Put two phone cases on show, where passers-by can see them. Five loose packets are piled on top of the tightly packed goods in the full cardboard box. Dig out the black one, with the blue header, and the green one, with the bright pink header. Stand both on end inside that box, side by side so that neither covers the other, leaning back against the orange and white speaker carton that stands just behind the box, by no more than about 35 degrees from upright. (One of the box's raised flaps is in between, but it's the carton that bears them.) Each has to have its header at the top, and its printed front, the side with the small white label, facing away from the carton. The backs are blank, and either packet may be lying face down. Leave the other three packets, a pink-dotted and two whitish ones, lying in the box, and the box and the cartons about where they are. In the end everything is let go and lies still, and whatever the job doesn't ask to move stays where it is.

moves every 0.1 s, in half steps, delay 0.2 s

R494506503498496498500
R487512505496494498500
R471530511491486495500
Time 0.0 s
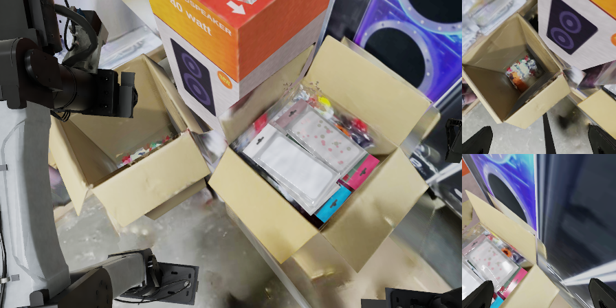C567 R598625310515559579598498482092 L446622325506586550599499489092

R456544517485480492500
R443558521481472490500
R437560523481470488500
R446548518485474490500
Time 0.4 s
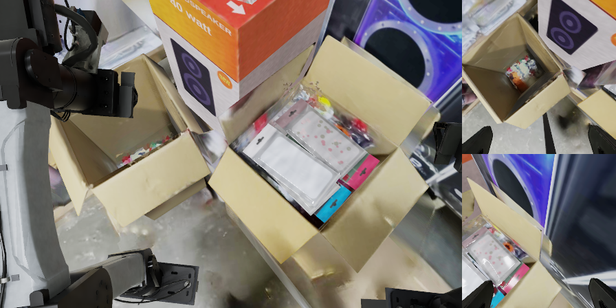C567 R593631312511565575599494490092 L446622325506586550599499489092

R446548518485472488500
R443552519483470488500
R448548516485474490500
R444552517483472490500
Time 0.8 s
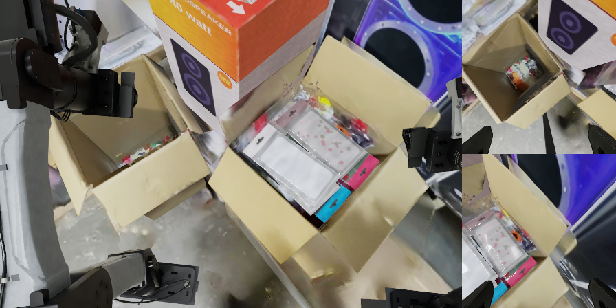C567 R584641315505573569599487507092 L446622325506586550599499489092

R439552519483470490500
R446546518485472490500
R441542519487470490500
R437536523489470493500
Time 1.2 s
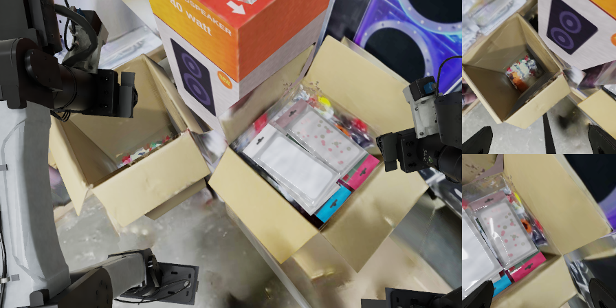C567 R577651317501580560597483520092 L446622325506586550599499489092

R441528523491472493500
R438526527491472495500
R432524530491468495500
R436518529493472495500
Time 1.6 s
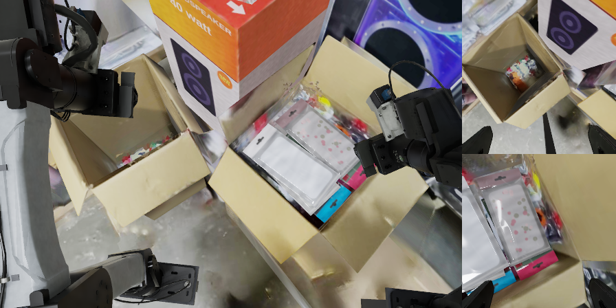C567 R569661319498586551591480536092 L446622325506586550599499489092

R436526529489470495500
R434530530489468495500
R443526525491472495500
R447536522489472495500
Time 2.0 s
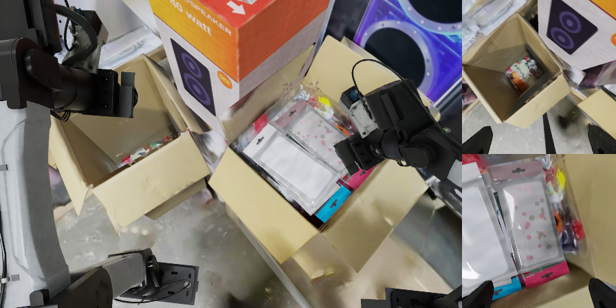C567 R562667323496590544586480548092 L446622325506586550599499489092

R451536526491474495500
R459526523492480497500
R469526521494484497500
R475520523498486500500
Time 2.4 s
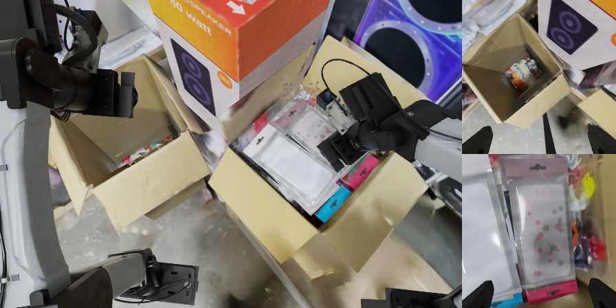C567 R557676325496593536579481559092 L446622325506586550599499489092

R479520524500488502500
R481514522502490502500
R487508523504494502500
R491508523504496502500
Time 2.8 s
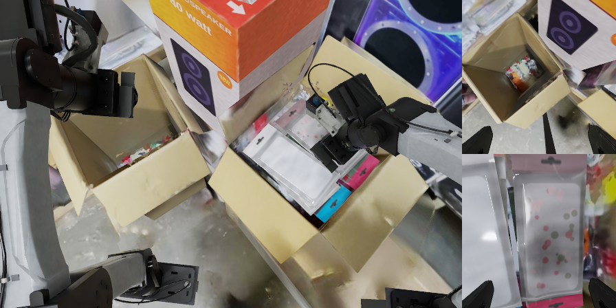C567 R555681327495594533575482563092 L446622325506586550599499489092

R493510523
R493512521
R496510520
R500510520
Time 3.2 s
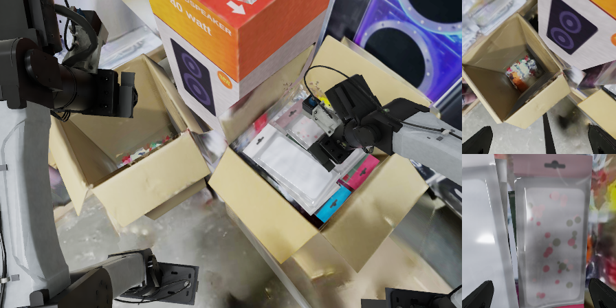C567 R554683328495594533574481564092 L446622325506586550599499489092

R502510520
R502510518
R501508512
R499504510
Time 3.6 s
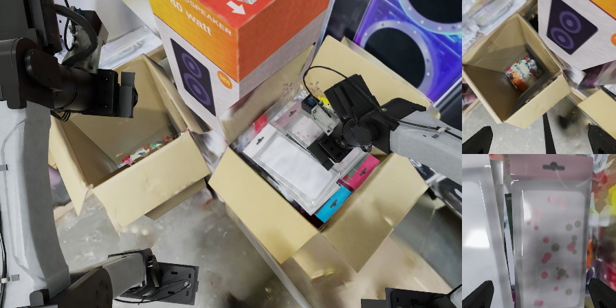C567 R555684330494594534574481564092 L446622325506586550599499489092

R499504508
R499504508
R499504508
R499504508
R499504508
R499504508
R499500506
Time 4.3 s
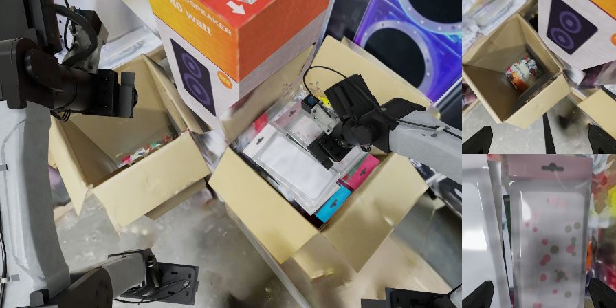C567 R555685330494594534574481565092 L446622325506586550599499489092

R499498506
R499494506
R499494506
R497494506
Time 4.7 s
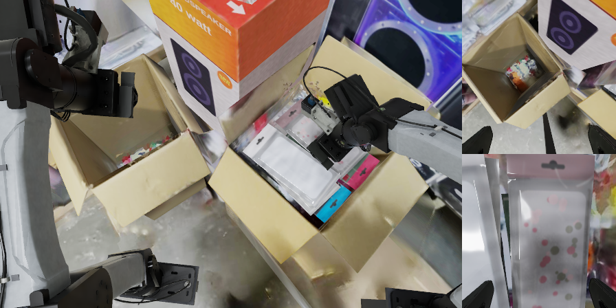C567 R555685330494594533574482565092 L446622325506586550599499489092

R497496506
R497496506
R497494506
R497494506
R497494506
R497496506
R497494506
R497494506
R497496506
R497496506
R497494506
R497494506
R497498510
R496500514
R495506522
R493510527
R492512531
R492516529
R495508524
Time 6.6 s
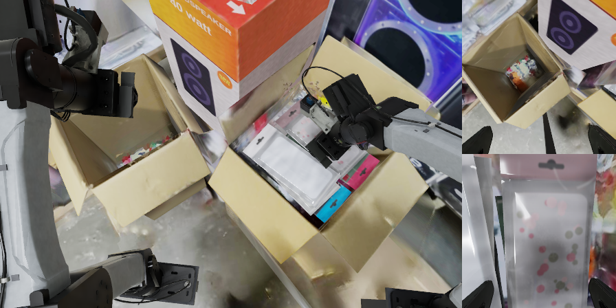C567 R554689333494594533574482565092 L446622325506586550599499489092

R496506518
R494504515
R494502513
R497504510
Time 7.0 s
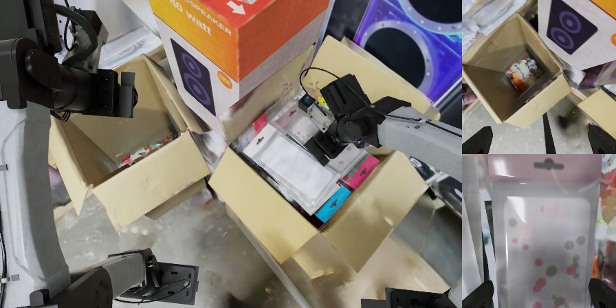C567 R554692335494594533574482565092 L446622325506586550599499489092

R499504510502500504500
R501504510500500504500
R505506507496500503500
R505506507493500505500
